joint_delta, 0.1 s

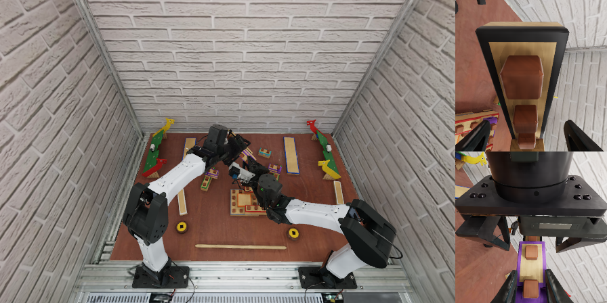R joints 50 91 46 42 33 -55, 367 -16 246, 95 29 -6, 21 -52 83, 31. L joints -30 102 85 -17 18 -65, 430 1 243, 52 -67 -53, 15 -54 83, 75. Camera -118 65 903, 63 0 -78, 0 -100 0

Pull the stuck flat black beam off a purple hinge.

R500500500500500500469 L500500499503499493497
